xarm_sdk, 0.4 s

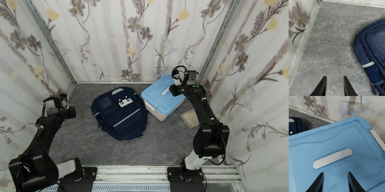R 451 -257 249, 68 28 -67, 40 -92 2, 41. L 327 401 162, 68 13 -72, 19 -98 1, 30. Camera -134 -64 880, 63 -1 -77, 0 -100 1
right.set_servo_cartesian([450.5, -256.7, 249.2, 178.2, -47.7, 24.9])
right.set_gripper_position(363)
left.set_servo_cartesian([327.2, 400.6, 162.1, 179.5, -44.2, 11.2])
left.set_gripper_position(266)

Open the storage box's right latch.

right.set_servo_cartesian([510.3, -290.6, 250.4, 186.4, -50.8, 9.4])
right.set_gripper_position(177)
left.set_servo_cartesian([327.3, 400.6, 162.2, 179.5, -44.3, 11.2])
